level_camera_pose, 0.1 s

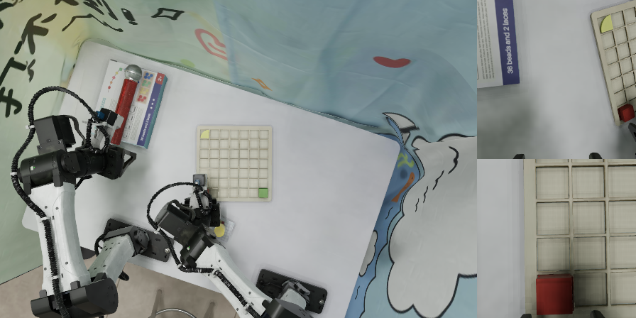R -96 988 -71, 2 89 45, 100 -2 -1, 35. L -275 862 45, 41 89 19, 89 -34 -29, 39. Camera 1034, 0 100 4, 100 0 0
R476747232502589545600498499035 L431716261541589519589466471039

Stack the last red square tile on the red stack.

R479734229499589546600501499035 L431716261541589519589465470039
